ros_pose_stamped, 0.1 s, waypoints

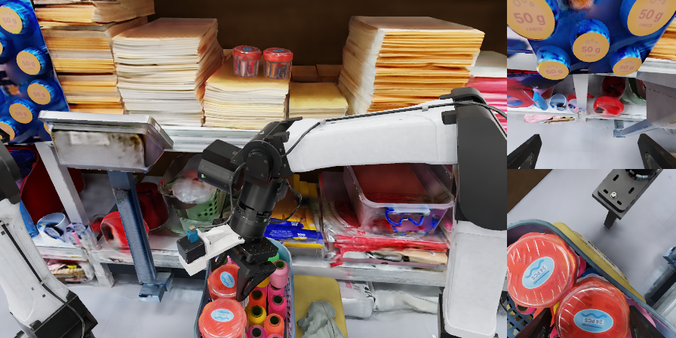R 81 59 -120, -29 32 -90, 75 66 -1, 74. L 278 577 40, 83 -4 -56, -1 -100 6, 95. Camera -246 -4 305, 84 5 -53, 5 -100 -2
right_pose: {position: {x: 0.0806, y: 0.0590, z: -0.1199}, orientation: {x: -0.402, y: -0.888, z: -0.086, w: 0.204}}
right_gripper: {position: 0.0741}
left_pose: {position: {x: 0.2778, y: 0.5767, z: 0.0399}, orientation: {x: 0.882, y: 0.010, z: 0.470, w: 0.028}}
left_gripper: {position: 0.0945}

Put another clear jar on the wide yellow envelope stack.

right_pose: {position: {x: 0.0822, y: 0.0607, z: -0.1211}, orientation: {x: -0.407, y: -0.886, z: -0.094, w: 0.204}}
right_gripper: {position: 0.0738}
left_pose: {position: {x: 0.2778, y: 0.5766, z: 0.0400}, orientation: {x: 0.882, y: 0.009, z: 0.470, w: 0.028}}
left_gripper: {position: 0.0946}
